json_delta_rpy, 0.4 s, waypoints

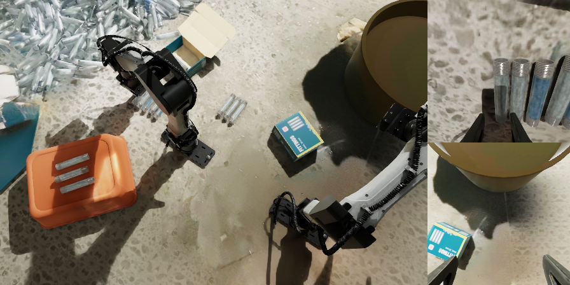R 279 -277 309, 50 -2 -87, 0 -100 2, 94. L 49 492 51, 1 12 -99, -1 -99 -12, 30. Camera -217 -36 983, 27 19 -95, 58 -82 0

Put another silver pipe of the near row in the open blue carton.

{"right": {"position": {"x": -0.1, "y": 0.1, "z": 0.0}}, "left": {"position": {"x": -5.2, "y": 4.9, "z": -41.2}, "rotation": {"roll": -8.3, "pitch": 1.8, "yaw": 1.8}}}
